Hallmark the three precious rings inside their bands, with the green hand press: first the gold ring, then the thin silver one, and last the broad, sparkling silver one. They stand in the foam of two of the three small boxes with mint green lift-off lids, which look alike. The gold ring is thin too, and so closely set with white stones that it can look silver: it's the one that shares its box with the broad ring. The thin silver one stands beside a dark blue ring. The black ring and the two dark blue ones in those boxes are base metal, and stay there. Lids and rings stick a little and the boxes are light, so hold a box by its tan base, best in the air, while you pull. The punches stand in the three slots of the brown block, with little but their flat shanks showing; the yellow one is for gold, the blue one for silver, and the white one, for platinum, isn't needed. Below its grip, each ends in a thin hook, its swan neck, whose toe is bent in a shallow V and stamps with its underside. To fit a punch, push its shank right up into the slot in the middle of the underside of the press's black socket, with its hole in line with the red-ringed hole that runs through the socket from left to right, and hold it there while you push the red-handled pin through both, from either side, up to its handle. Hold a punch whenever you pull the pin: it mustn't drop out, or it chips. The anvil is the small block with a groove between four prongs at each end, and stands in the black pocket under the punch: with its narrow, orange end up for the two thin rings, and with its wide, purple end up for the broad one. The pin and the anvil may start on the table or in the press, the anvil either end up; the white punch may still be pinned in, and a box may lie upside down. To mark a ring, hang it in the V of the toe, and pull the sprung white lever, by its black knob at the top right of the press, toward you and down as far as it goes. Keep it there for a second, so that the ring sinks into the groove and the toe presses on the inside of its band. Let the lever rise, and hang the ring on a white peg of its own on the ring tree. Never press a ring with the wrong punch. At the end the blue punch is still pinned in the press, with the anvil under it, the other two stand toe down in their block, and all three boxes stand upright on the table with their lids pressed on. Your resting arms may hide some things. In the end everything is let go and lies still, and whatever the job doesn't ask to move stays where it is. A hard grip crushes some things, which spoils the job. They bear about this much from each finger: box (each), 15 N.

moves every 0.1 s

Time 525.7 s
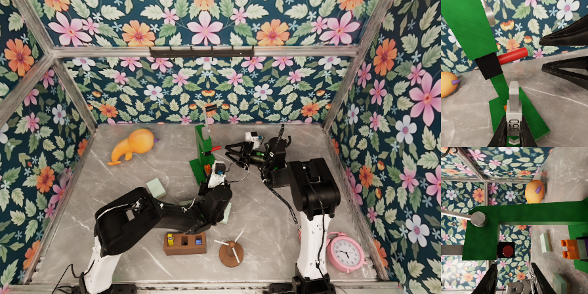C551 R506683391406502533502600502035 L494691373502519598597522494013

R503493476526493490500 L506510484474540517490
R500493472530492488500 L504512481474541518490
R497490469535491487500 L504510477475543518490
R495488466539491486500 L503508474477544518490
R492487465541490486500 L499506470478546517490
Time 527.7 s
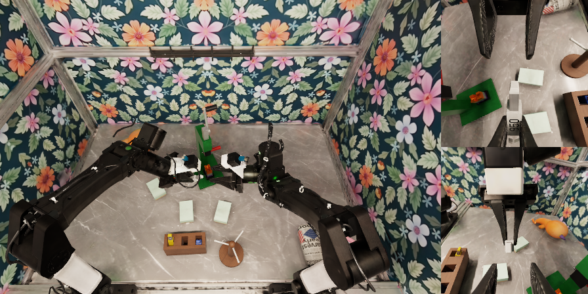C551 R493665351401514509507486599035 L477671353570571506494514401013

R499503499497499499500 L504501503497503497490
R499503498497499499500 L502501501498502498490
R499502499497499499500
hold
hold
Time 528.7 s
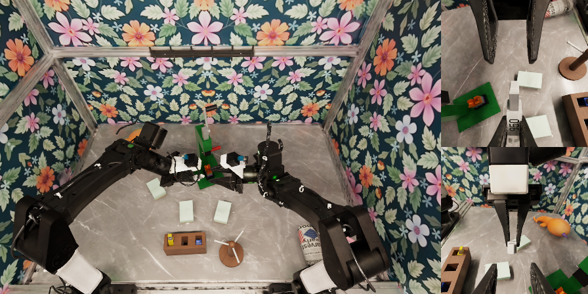C551 R493665351401515508506488599035 L478671353572569502492512401013

hold
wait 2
R490504499501502501500
R481506499502504502500
R476509501501504502500
R477514504499505501500
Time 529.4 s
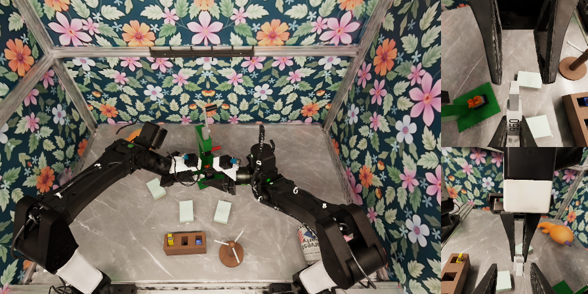C551 R486665348401513506504485599035 L478671353572569502492512401013

R488514508498505500500
R496510508498505500500
R501507507499505500500
R502506506499505500500
R502507505498504499500
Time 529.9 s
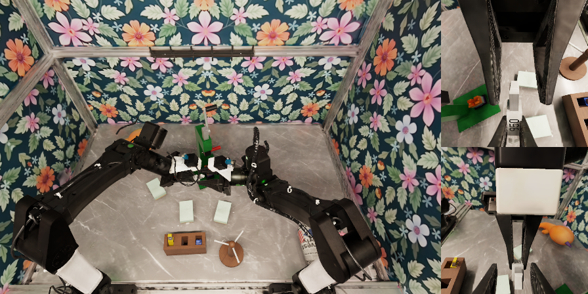C551 R484666350401512508506485599035 L478671353572569502492512401013

R502508504498504499500
R502508502498503499500
R502508501
R501505501
R501502501
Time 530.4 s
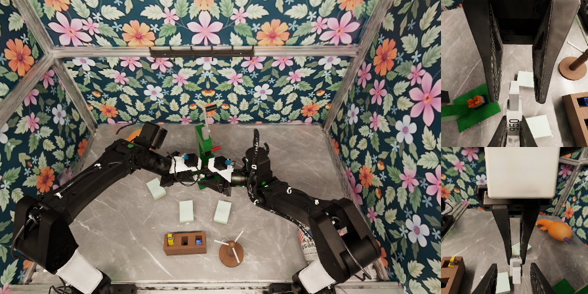C551 R484668350401513511509487599035 L478671353572569502492512401013

hold
hold
R500500500500499500466
R500500500500499500466
R500500500500500500486
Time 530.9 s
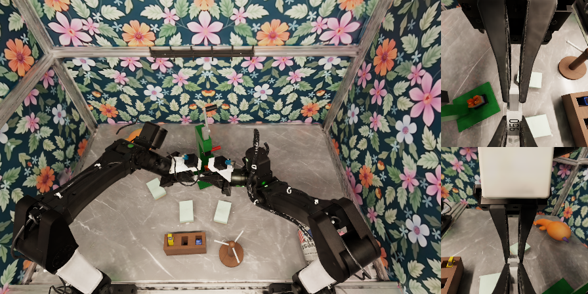C551 R484668351402513512510486599008 L478671353572570502492512401013

R500500498500499500493
R500500498500499500493
R500500499500499500493
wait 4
L500499501500499500528
L500500501500499500528
L500499501500499500522
hold
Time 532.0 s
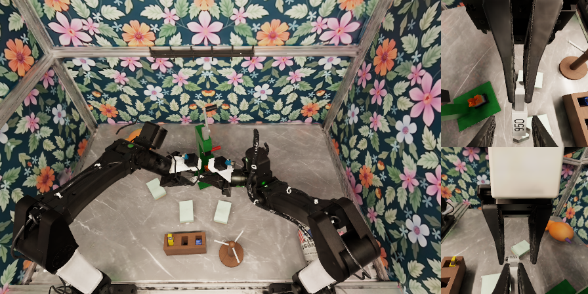C551 R484668350401513510508487599008 L478671353572570503492512401040

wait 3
L493493499
L486487498
R502515491498502493493 L481482497
R503530480495503486493 L481481493
R502546463490503474493 L488487490499504499500
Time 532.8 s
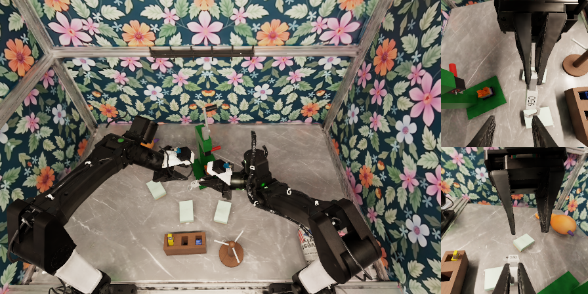C551 R484673347403521511509490599008 L472666356571570507496514401040

R500552448487502465493 L495494488498504499500
R494544444488501460493 L500499488497505499500
R493536447488501457493 L502500489497504499500
R486519454493499459493 L502499490498504498500
R482508457496498462493 L503499491498504498500
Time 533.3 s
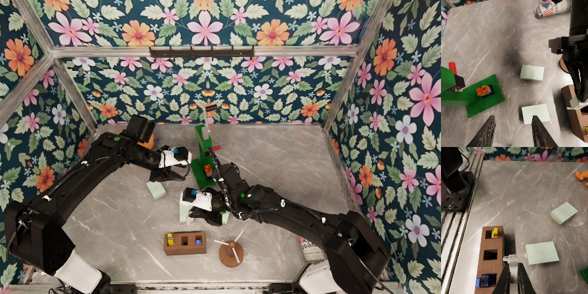C551 R475683325421561500500499600008 L471665354571570505495513401040

R483512464497498469493 L502499493499503498500
R488518470497499474493 L502500494
R501517484498502482493 L501500496
R505509495499503489493 L501501497
R505500502500503495493 L500503498
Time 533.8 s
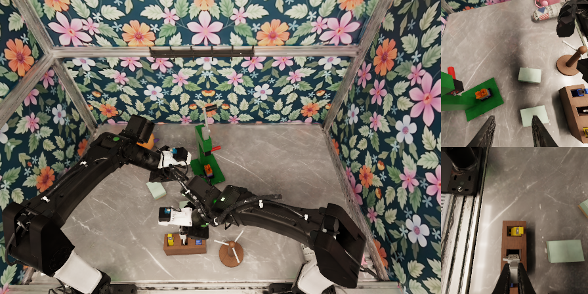C551 R471688315440580495495502600008 L472664353573569504493513401040

R501496502 L500504499
R499494503 L500504499
R498495502 L500504499
R498495502 L500503500
R498497501
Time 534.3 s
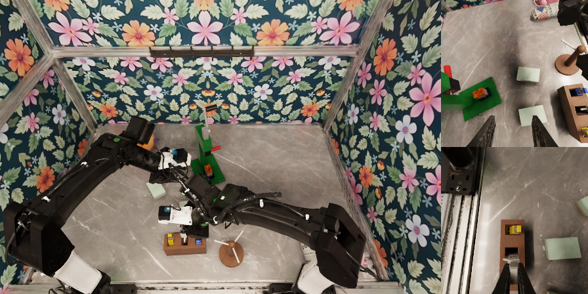C551 R471686316440580497496501600008 L471665353572569503493512401040

hold
hold
hold
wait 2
R498501501
R495503502501501500493
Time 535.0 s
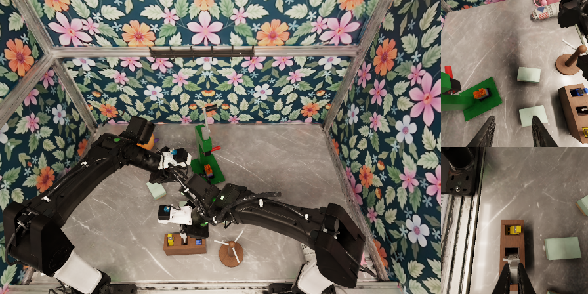C551 R471687316441581497497502600008 L471665353572569503493512401040

R495507502
R495511503
R496519501
R497528499
R500527498
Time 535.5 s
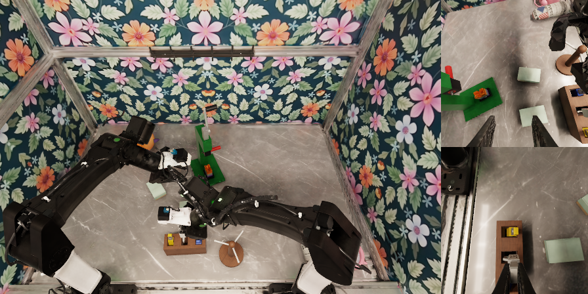C551 R470692317441581498498501600008 L471665353572569503493512401040

R500519498
R499509499
R499504499
R500504498
R500504498
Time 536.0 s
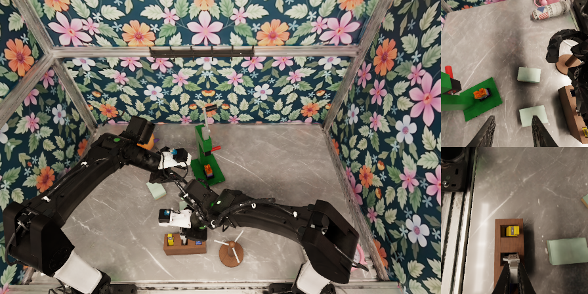C551 R470694317441581498498501600008 L471665353572569503493512401040

R500504498
R501502498
hold
hold
hold
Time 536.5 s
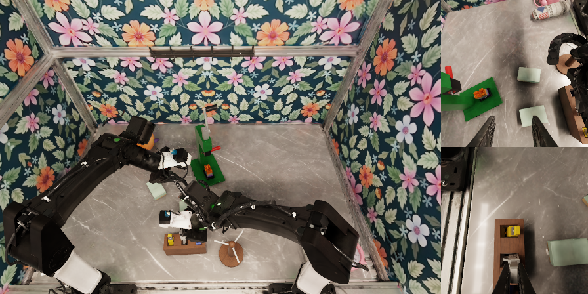C551 R470696317441581498498501600008 L471665353572569503493512401040

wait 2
R501500499501499500493
R501500499502499501493
hold
R500498500
R498495501
R498495501
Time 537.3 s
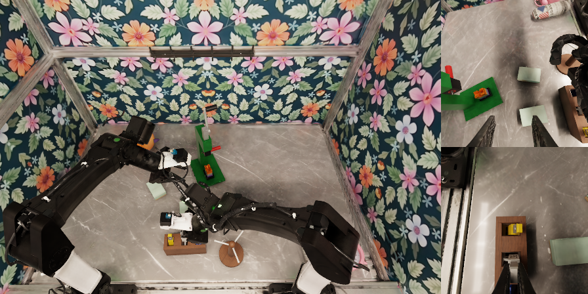C551 R470697316441581498497500600008 L471665353572569503493512401040

R499496501
R500498501
hold
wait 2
R500502500
R500504500
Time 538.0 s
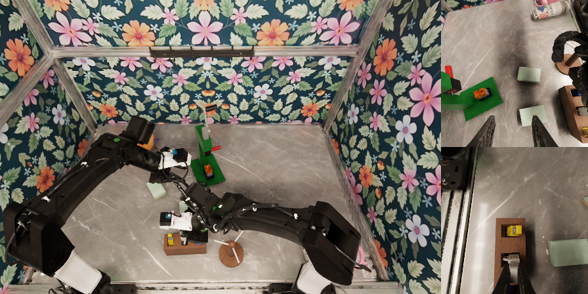C551 R470696316440580499497499600008 L471665353572569503493512401040

R500505501
R500506500
R500505501
R500504501
R499503501
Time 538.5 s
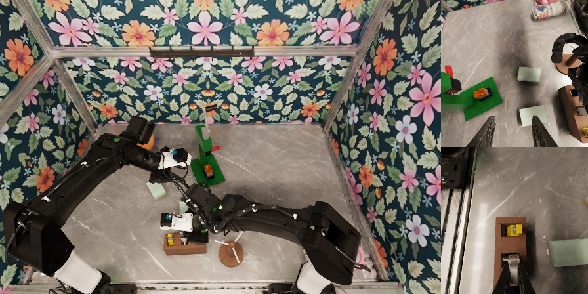C551 R470697316440580499497499600008 L471665353572569503493512401040

R499502501
R500502501
R500503501
R500503501
R500503500
R500502500
R500502500
R500502500
R500503500
R500502500
R500507500
R500512499502500500493
R500515497506500500493
R501515495508501500493
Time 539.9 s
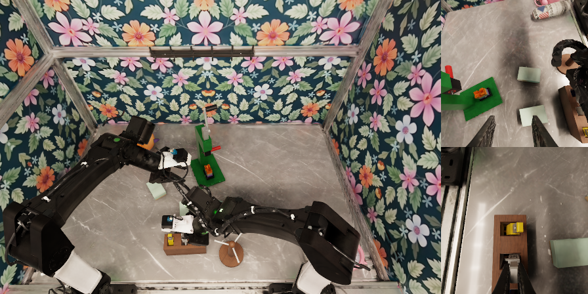C551 R470701315440580501497497600008 L471665353572569503493512401040

R499510495510500501493
R499503498509501501493
R499500498509501502493
R499499497509501502493
R499499497510501502493
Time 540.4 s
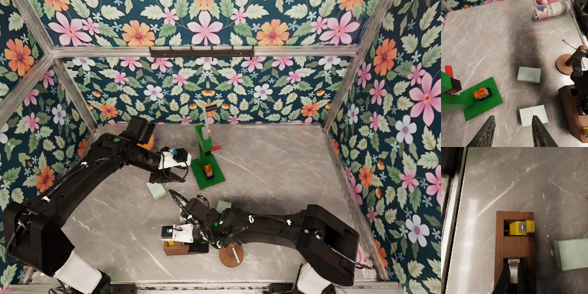C551 R470705314440580509496486599008 L471665353572569503493512401040

R500498498509500502493
R500498499506500502493
R501497500504500501493
R501497499
R501497500
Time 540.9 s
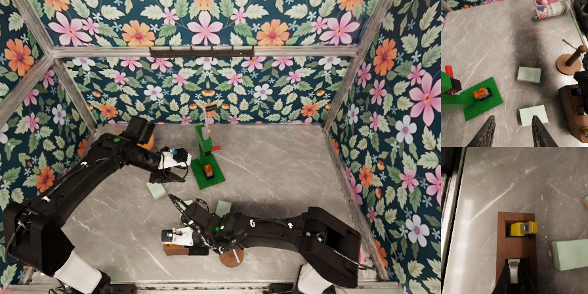C551 R470705313440579512497482598008 L471665353572569503493512401040

R501497500
R501497500
R500497500
R500497500
R500497500
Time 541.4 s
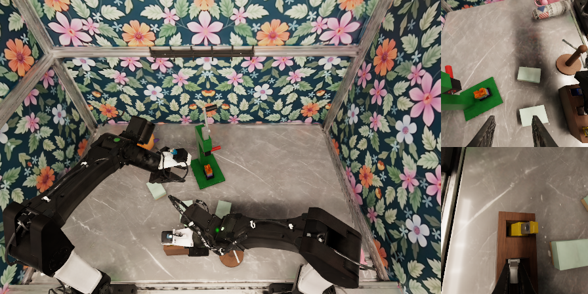C551 R470705313439578513496480598008 L471665353572569503493512401040

R500497500
R500498500
hold
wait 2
R500499500500501500526 L493499505498493500500
R500499500500501500526 L485498509497485499500
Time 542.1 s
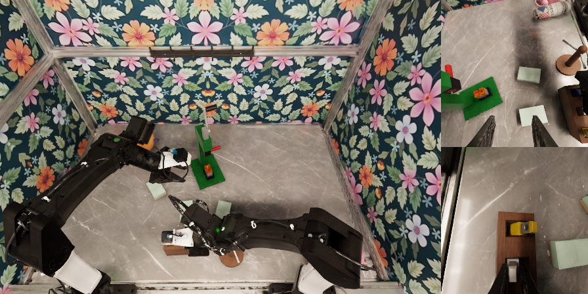C551 R470705313439578514497480598022 L471665353572569504495511401040

R508490498499500500520 L475497517495473498500
R516481495 L465495523495463496500
R519479493 L461493524495460494500
R519482492497499499500 L460494523496459493500
R513496490491498496500 L462496520496463493500
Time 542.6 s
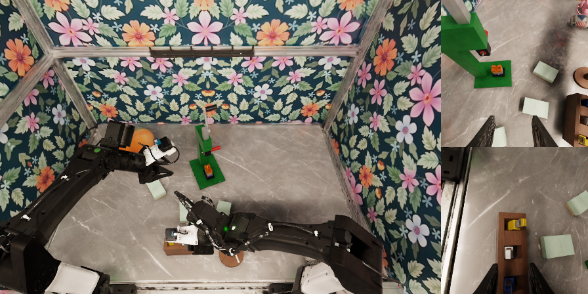C551 R474695312437576516498478597033 L458664359568567529537503407040

R509506488485497494500 L463498517497466493500
R495501492478497496500 L470499514498473494500
R482491496473497499500 L476501510500478495500
R471492505471498500500 L486500508501486497500
R470499507470497500500 L491500506502492498500
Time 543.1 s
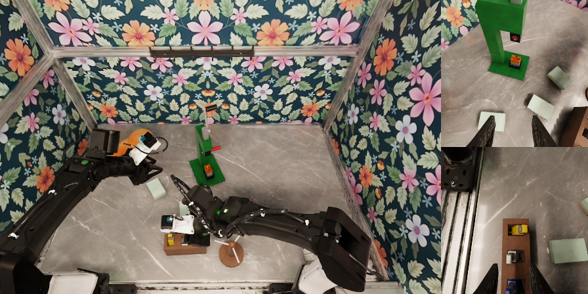C551 R470692314438578498496499600033 L450664361562565544561496421040

R474514511472498498500 L494498506502495499500
R478523513474499496500 L495499505502497500500
R486519507481499497500 L496500504502498500500
R492511499487499498500 L496500504502498501500
R497503494491499500500 L496500503
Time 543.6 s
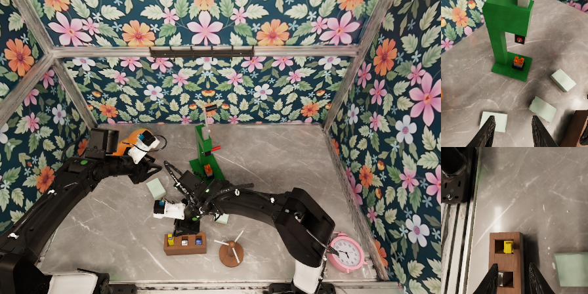C551 R464698320440579483498519598033 L449664362561565546563496423040

R497500495493499501500 L498500501
R497500496494499500500 L499500500
R497500497495499500500
R497501498496499500500
R499504498496500499500
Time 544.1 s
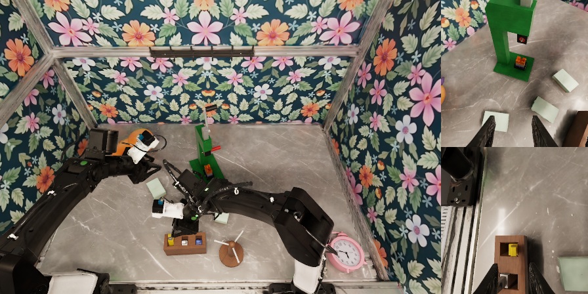C551 R463697319440577480496523597033 L448664363560564548564497423040

R501505498
R501503499
hold
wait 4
R495506500501500501500
R490513499502500502500
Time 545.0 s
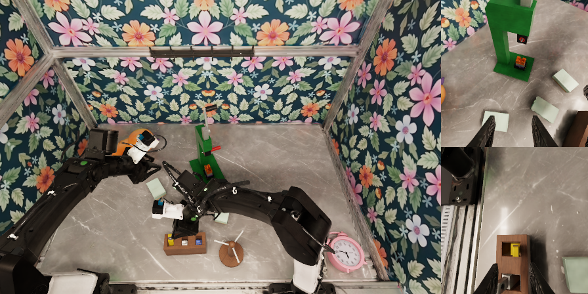C551 R462698318440577478497525597033 L448664363560564548564497423040

R487518498
R486522496
R492519495
R497514497
R501509499
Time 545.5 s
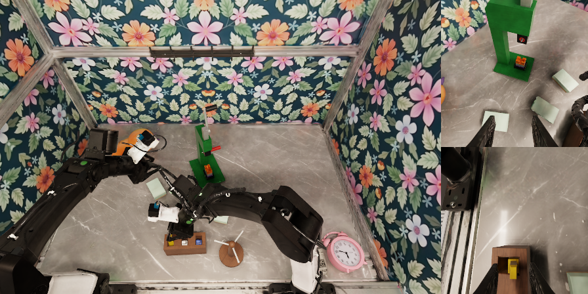C551 R458702318439576478496525597033 L448664363560564548564497423040

R502508500
R503508499
R503509499
R503507499
R501504499
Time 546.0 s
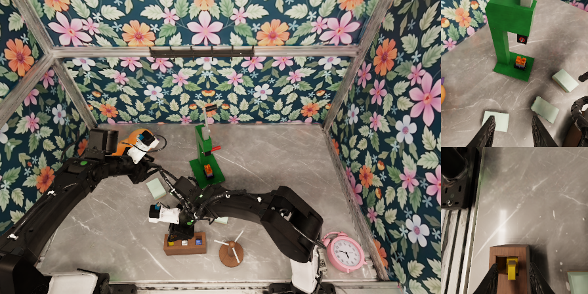C551 R459703318439576479497524597033 L448664363560564548564497423040

hold
hold
R500500500499500499467
R500500500499500499467
R500500500499500499487
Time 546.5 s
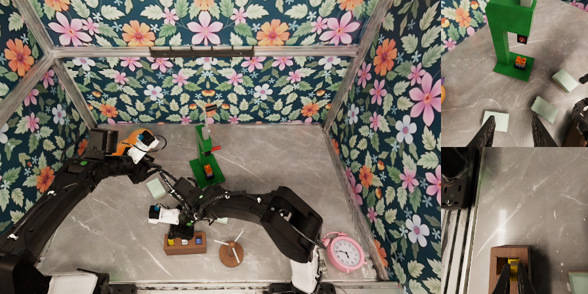C551 R459704317439576479497524597008 L448664363560564548564497423040

R501500501500500499494
R501500501500501499494
R501500501500501499494
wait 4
R500496498505500500494
R500492496510500500494
R499487493514500501494
R499484492517500502494
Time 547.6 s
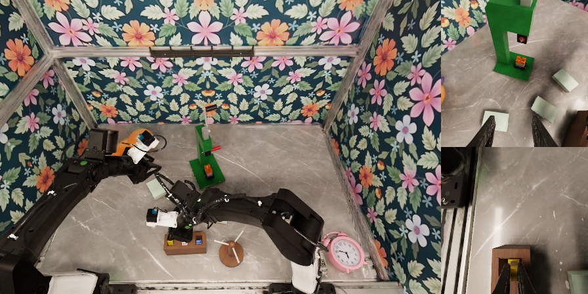C551 R458704316441580485498517599008 L448664363560565548564497423040

R500476493517500503494
R499469494516500505494
R498460497512500505494
R500457500508500505494
R499455501505499504494
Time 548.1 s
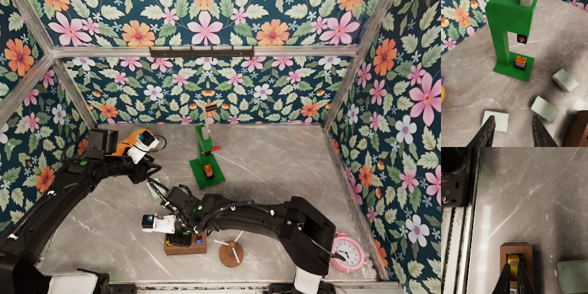C551 R459697314442581496498503600008 L448664363560565548564497423040

R498453501503499505494
R498461500503499505494
R499470499503499506494
R499478499502498505494
R498481499502498506494
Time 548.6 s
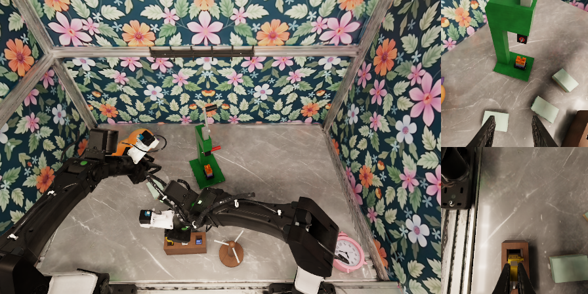C551 R459690314443582497499502600008 L448664363560565548564497423040

R496480499502498506494
R495479499503498507494
R495481500502498507494
R495484500502498506494
R495491500501498504494
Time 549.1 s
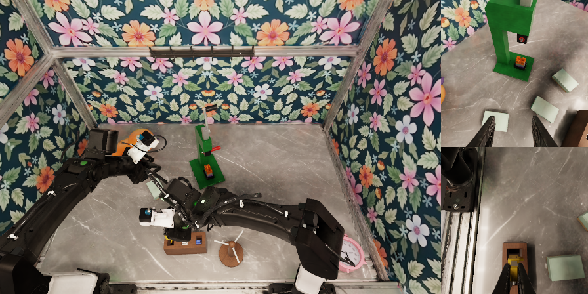C551 R459686314440580498498501600008 L448664363560565548564497423040

R495497500
R497500500
R498501500
R499502500
R500502500
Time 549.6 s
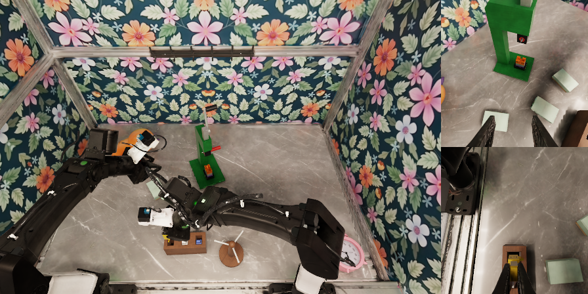C551 R458685314438579498496500600008 L448664363560565548564497423040

R500503500
R500503500
R500502500
R500503500
R500503500
R500502500
R500495500
R500488500
R502487501500500500494
R506491501500499500493
R512495504501496502493
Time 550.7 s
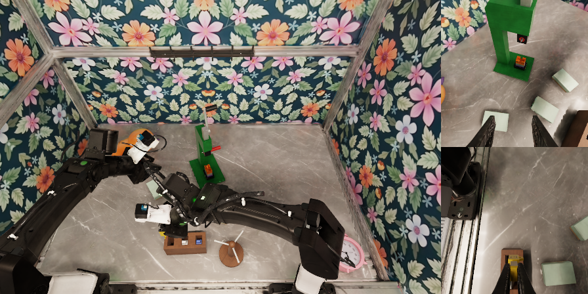C551 R456681315436577498496499600008 L448664363560565548564497423040

R514492505503492505493
R524484516506489512493
R531478522510486519493
R539474528513485524493 L509499498506506501500
R542471531516485527493 L519497496511512502500
